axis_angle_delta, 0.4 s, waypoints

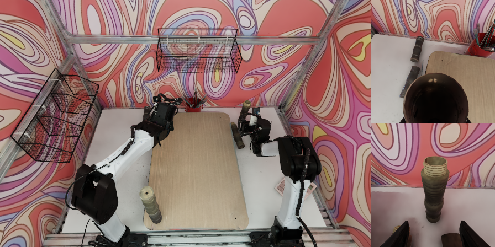R 559 -294 103, 96 1 -27, 1 -100 1, 65. L 444 160 234, 77 14 -62, 18 -98 0, 36. Camera -112 61 894, 63 -2 -78, -2 -100 1

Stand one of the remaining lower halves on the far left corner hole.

right position: 0.4 -0.2 0.1; rotation: 0.22 -0.80 -0.56 1.8; gripper: 6.6
left position: 8.2 6.7 1.5; rotation: 0.07 -0.23 0.97 23.9; gripper: 3.0
